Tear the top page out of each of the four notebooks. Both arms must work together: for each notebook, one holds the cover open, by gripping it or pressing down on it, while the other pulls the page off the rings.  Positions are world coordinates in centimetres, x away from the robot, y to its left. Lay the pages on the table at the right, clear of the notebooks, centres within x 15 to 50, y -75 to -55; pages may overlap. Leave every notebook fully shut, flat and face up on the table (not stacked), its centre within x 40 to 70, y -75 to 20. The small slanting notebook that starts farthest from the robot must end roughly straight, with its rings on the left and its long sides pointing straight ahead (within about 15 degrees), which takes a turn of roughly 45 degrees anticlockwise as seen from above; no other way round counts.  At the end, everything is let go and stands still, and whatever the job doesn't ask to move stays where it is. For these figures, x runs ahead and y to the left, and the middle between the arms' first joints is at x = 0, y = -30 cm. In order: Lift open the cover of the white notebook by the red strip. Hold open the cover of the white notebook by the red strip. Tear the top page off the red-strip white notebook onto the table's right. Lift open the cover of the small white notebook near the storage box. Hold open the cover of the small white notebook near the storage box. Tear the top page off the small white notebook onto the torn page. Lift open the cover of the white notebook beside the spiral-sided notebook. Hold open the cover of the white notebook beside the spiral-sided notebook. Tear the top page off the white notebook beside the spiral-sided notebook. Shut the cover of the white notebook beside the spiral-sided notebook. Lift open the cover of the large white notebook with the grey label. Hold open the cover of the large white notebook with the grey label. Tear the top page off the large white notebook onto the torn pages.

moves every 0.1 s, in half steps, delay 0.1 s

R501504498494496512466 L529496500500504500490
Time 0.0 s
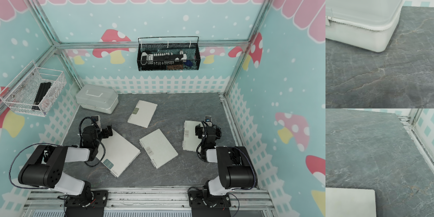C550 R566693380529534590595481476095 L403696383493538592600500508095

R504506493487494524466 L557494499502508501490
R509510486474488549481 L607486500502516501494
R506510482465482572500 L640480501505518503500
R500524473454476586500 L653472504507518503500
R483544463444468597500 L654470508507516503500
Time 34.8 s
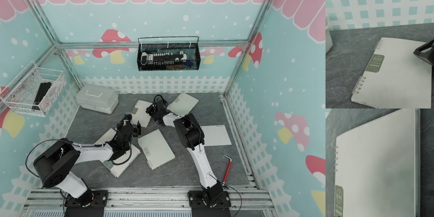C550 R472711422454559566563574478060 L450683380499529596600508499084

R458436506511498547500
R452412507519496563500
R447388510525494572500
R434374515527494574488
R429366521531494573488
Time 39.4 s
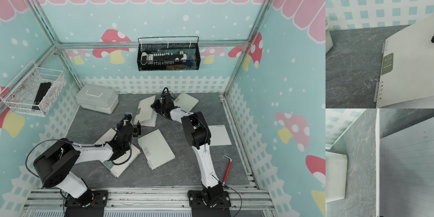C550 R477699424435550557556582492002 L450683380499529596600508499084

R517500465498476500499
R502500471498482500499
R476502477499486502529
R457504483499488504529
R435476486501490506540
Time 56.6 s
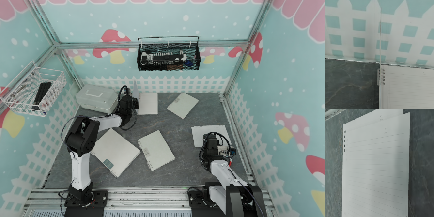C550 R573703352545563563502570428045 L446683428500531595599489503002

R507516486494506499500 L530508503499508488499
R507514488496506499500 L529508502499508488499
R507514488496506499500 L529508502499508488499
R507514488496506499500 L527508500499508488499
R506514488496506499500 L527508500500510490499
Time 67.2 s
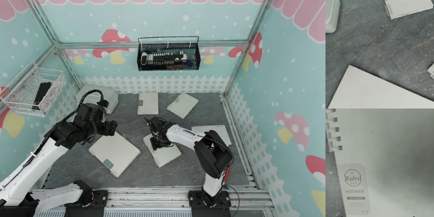C550 R492706353477596517592516536058 L431651356512572568597507476085

R552458539490492589500 L500496498
R546448541495490594500
R544448539499490593500
R543454535498490591500
R511496512501486566500
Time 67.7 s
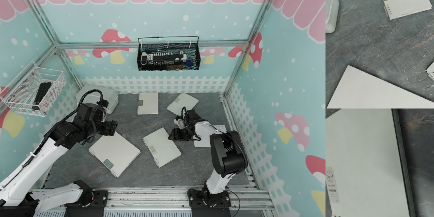C550 R512704363437577513577560523059 L431651355512572568597506476085

R483526496504486544500
R464528488511484528500
R469528491511488520500
R481522498510492516500
R489516496509494512500
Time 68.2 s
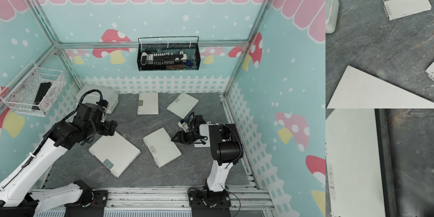C550 R513712362423563509563574523059 L431650355512572568597506476085

R493522489506494509500
R500534482503496505500
R502534481
R504534481
R504532483492498494500
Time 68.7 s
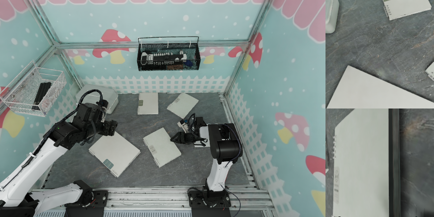C550 R512711363418556512556577530059 L431650355512572568597506476085

R504534481490498492500
R506534480490500492500
R506534480490500492500
R506534480490500492500
R506534480490500492500
R507524484490494492500
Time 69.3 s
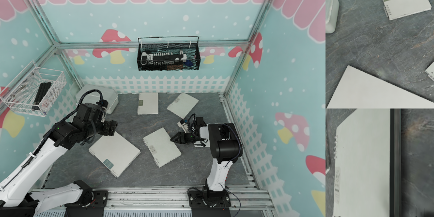C550 R512711363417555512556577531059 L431650355512572568597506476085

R505516487490488492500
R490514492490488492500
R474514496490490492500
R458510497492494494500
R449506500492498494500
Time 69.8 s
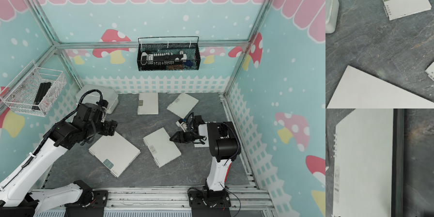C550 R510712364418557508556576533059 L431650355512572568597506476085

R453500492493500496500
R462492486493502497500
R469478482490504502500
R473466480489504507500
R473444482481502523500
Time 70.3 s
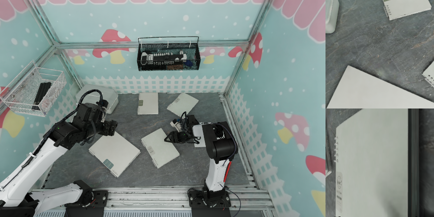C550 R502712362419559505557576531059 L431650355512572568597506476085

R474424485476502540500
R470404484470500556500
R463386482466500565500
R458386479470498564489
R453392474474498564489
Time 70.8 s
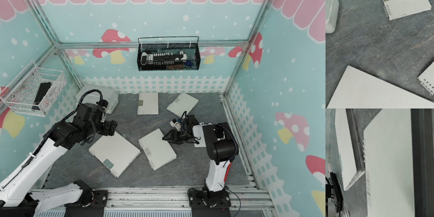C550 R498704360410543500543589515057 L431650355512572568597506476085

R443422468487496542485
R435446466503492520491
R441466477518490498483
R458482489527494484487
R484500504531498472465
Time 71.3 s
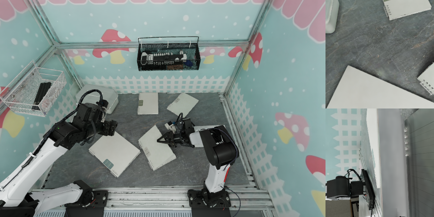C550 R488698353405531496530595508032 L431650355512572568597506476085

R500510510531500466472
R512508516530498469488
R520504516527496473500
R515494513519496483500
R508486508515496493500
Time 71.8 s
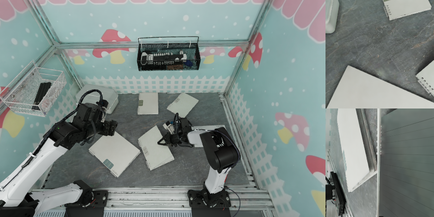C550 R489702354413549500548585520002 L431650355512572568597506476085

R505486505509498496499
R503486505508500498499
R503486505508500498499
R503486505508500498499
R503486505508500498499
R503486505508500498499
R503486505508500498499
R503486505508500498499
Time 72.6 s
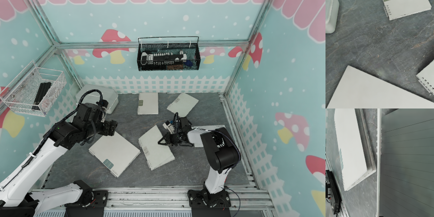C550 R489702354414550501549584523002 L431650355512572568597506476085

R501488506506498499499
R499490506
R499490506
R497492507
R497492507
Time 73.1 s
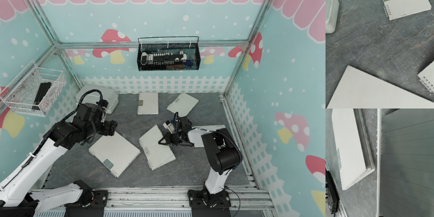C550 R490702354415552501551583524002 L431650355512572568597506476085

R497492507
R497492507
R497492507
R497492507
R497492507
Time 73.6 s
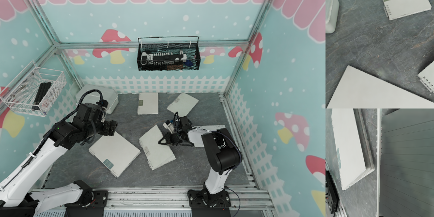C550 R490702354415552501551583524002 L431650355512572568597506476085

R497492505
R497494503
R497494503
R497494503
R497494503
R510494508498512500499
R524494515493524497499
R535494537493544497499
R538496551494560499499
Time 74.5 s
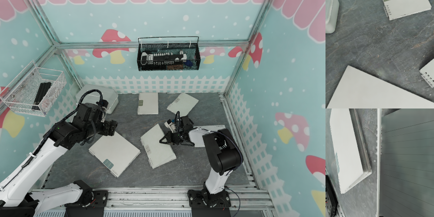C550 R492701356416553506553582521002 L431650355512572568597506476085

R535500562494570501499
R531498571495576503499
R530498577495574503499
R528498578495570503499
R526498568495558503499
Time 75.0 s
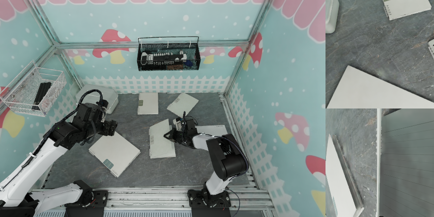C550 R499701367424555536559581501002 L431650355512572568597506476085

R521502557495548505499
R512504534495532505499 L521510495
R504506519495520505499 L543520490
R496500499496512507529 L584542483
R489496486498508509529 L612564480
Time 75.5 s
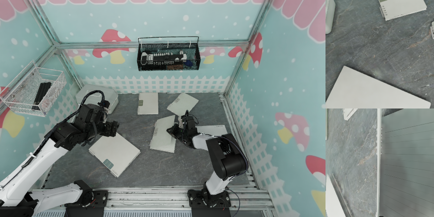C550 R503700375434555551558580487006 L435651354514572568596505474085

R470472495498506509540 L629580481500490502500
R454448504497504507531 L628580485502484501500
R451434536496500507534 L603562493508480498500
R457434561491498506518 L580544498510480498500
R467452569484494504507 L564530500509480496500
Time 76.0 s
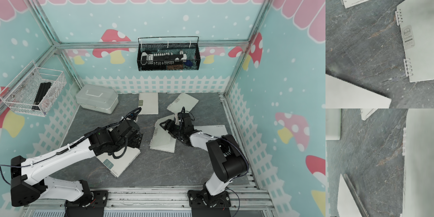C550 R496691378432552552555583491068 L462666347514575565595508470085

R472480564475492500500 L563524498509484496500
R466502557469488491500 L592534491509486496500
R457508555467486481500 L618548485510488498500
R461514538472486484500 L593558511508490498500
R473524516473488490500 L550562540508490498500
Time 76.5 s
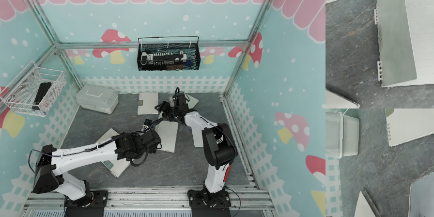C550 R488677400431555547558581490072 L483676344512574566596508473085

R484542485473492492500 L511556565508490498500
R489546480478494495500 L501558576508492498500
R489538480483496498500 L504564561505498503470
R488530484487496499500 L508564545501502506470
R487526489490498500500 L509544522501504506483
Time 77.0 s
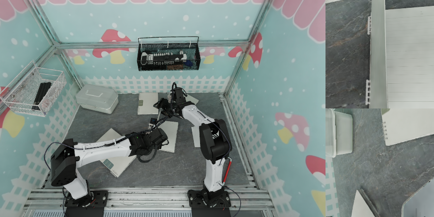C550 R488679400432561542561578486072 L484684355510572569598505480065

R487526489490498500500 L507530511501504504500
R488524491492498502500 L500522502499504506500
R488524491492498502500 L496524499499502506500
R488524491492498502500 L493526497498502509500
R488524491492498502500 L491526498498502509500
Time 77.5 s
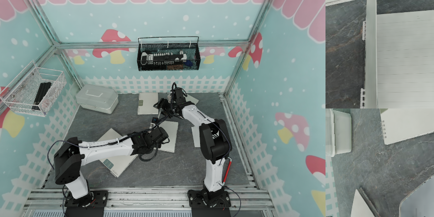C550 R488679399432561541561578486072 L486686358512570570598504479056

R488524491492498502500 L491526496498502509500
R488524491492498502500 L491526496498502509500
R490522494492498502500 L491526496498500509500
R495514495494500501500 L491524496498500509500
R500508498 L491524496498500509500
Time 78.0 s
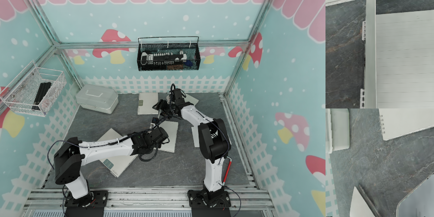C550 R486681398432562539562577485072 L486686358512570570598504479056

R500504498 L491524496498500509500
L491524496498500509500
L491524496498500509500
L491524498498500509500
L493520497497500507500
L496510499
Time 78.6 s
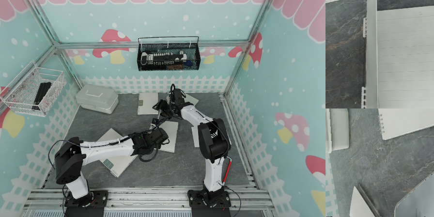C550 R486682398431562538561577485072 L485688357511571569598506479056

L496504499
L496504499
L496504499
L496502499
L496502501
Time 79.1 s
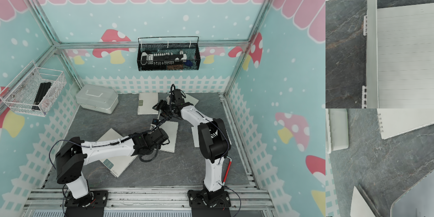C550 R486682398431562538561578484072 L485689357511571569597506479056

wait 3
L517502504503498512467
L539504509504496519467
R522490499500500500518 L535498510504496518482
R547480497500498500518 L517488504505498511500
R588460492500498500510 L495480497505498503500
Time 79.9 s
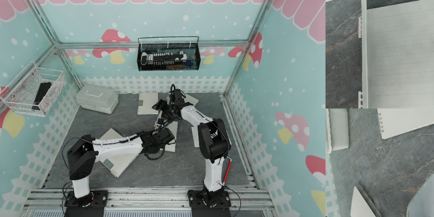C550 R487682398431562538561578484084 L489692359504572569597514479024

R629438489501496498500 L490474502
R636452458500492500500 L484470504505498495500
R621472427500484502500 L477468505504498491500
R595512394495474505471 L466464506504498489500
R583542378490470509471 L463456510505498485500
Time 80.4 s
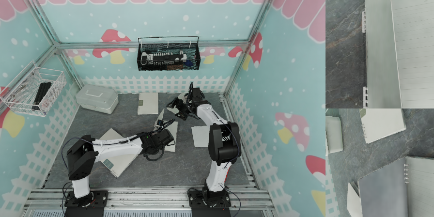C550 R511679395431563537560578480083 L487692358502573568596516479024

R571562379490468510484 L462458513503500477500
R568566386492470510500 L463462510502502473500
R543580402496470511500 L463468510497502460500
R522596417499470513500 L468470512496504448500
R501594452500476510500 L468472513494504438500
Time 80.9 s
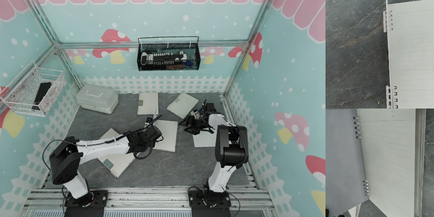C550 R525696375425562521559578480061 L475691360508574567598506482024

R493582485502484508500 L475474514494506431500
R486548509509490504500 L483476514496508427500
R480528513511494504500 L488478511497508425500
R472526502509496504500 L493480512499510424500
R466530494503498505500 L497478513499510422500
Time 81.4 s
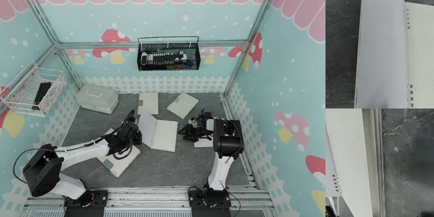C550 R524711372422560515559580485061 L461695362530573562595472487024

R457526500 L499478515500510422500
R450526507493500497500 L503476514502510421500
R457518508488502494500 L507472513505510425500
R466510506488504493500 L511470514508510426500
R479498505488506491500 L508472517507510433500
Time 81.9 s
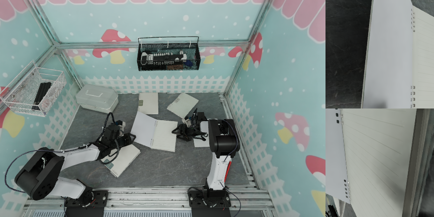C550 R514711373418555515555583491060 L453701363552562559579439494024

R481490504490506492500 L499480515506512437500
R479478505493504496500 L495474515509512442500
R479468505496504501500 L495470513511512448500
R479450509500504510500 L503460512516512461493
R476434512504504518500 L504456509516512472493
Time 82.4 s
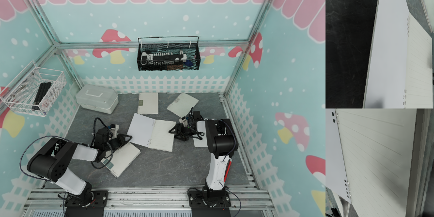C550 R509711373419557513555582485060 L447707365567547558558418500022

R476414514511502540490 L512454507516512482480
R474402510516502560490 L513462505513510487483
R463406510514500562480 L513472501510508490494
R454408515515498556485
R449430526515498529463
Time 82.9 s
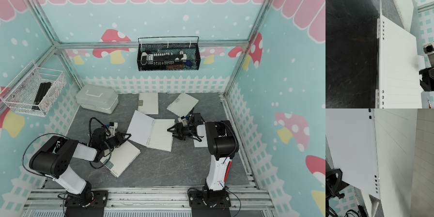C550 R504703374409537518535592485041 L447701367574535557549413491002

R448464522512496506470
R464502514501496477478
R482526512494498456492 L503502497
R499530502490498457494 L509502494
R508528490488496466500 L514502489498508499499
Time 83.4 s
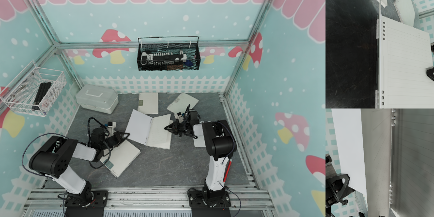C550 R499701378411541520540591491003 L445701369571535561549413492002

R527514484487496480500 L509502486498510499499
R547508483487498487500 L505502485498510499499
R577504488488500491500 L500502484498510499499
R601500493488500493500 L496500484498508499499
R622486505492502492500 L490500490
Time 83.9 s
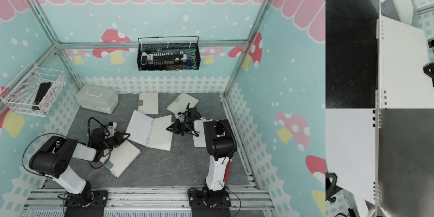C550 R503702377413547514546588489001 L447701367575534557547412491002

R640476519497504488500 L477502497
R646466528503508485500 L467508501504496509499
R654460534504514483500 L458514504505492513499
R635476535503518479500 L452526505500486516499
R601492522499516480500 L455522508499484515499
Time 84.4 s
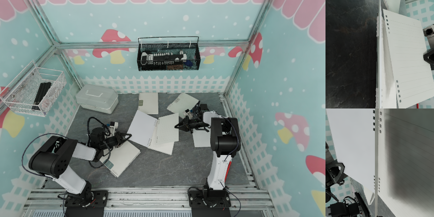C550 R526694383414547518546588490001 L445702364577534554545411493002

R523506482491498490500 L486494511508494508499
R487508472488492494500 L488492511505494505499
R496504481491496496500 L490492510503494505499
R501504487493498497500 L490492510503494503499
R504502489493498497500 L490492510503494503499
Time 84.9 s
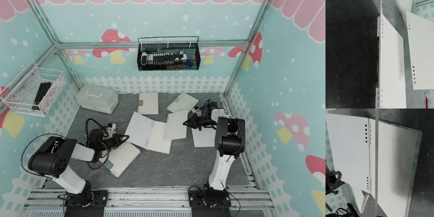C550 R528694382416551518549586489001 L445702364577535554546412491002

R504502489494498499500 L490492510503494503499
R504502489494498499500 L490492510503494503499
R502500489 L490492510503494503499
R502498489 L490492510503494503499
R502498489 L490492510503494503499
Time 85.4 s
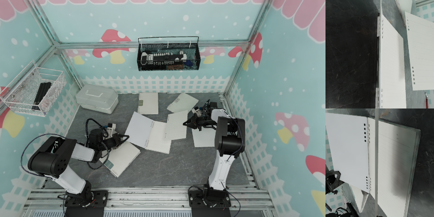C550 R528695382416551517550586489001 L445702364577535554546412491002

R504498491 L490492510503494503499
R504498491 L490494510503494503499
R504498491 L492494510
R502498491 L494496510
R502498491 L494496512
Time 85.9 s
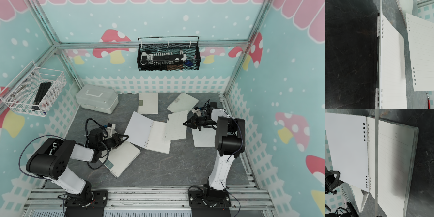C550 R528695381416551517550586488001 L444701364576536555548413491002

R503498493 L494496512
R503498495 L494496510
R503498495 L494496510
R501498496 L494496512
R501498496 L494496512
R501498496 L494496510
R503498497 L494496510
R503498497 L494496510
R503498497 L494496510
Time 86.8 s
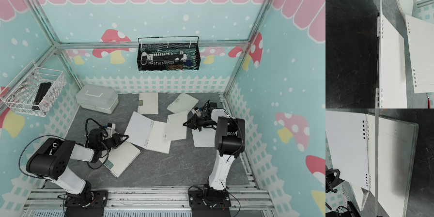C550 R528695381415551516550586488001 L444701364576536555548413491002

L494496510
L494496510
L494496510
R513492495500510498500 L494496510
R527488492500522498500 L496496509
R553480482500544498500 L502490501503496503499
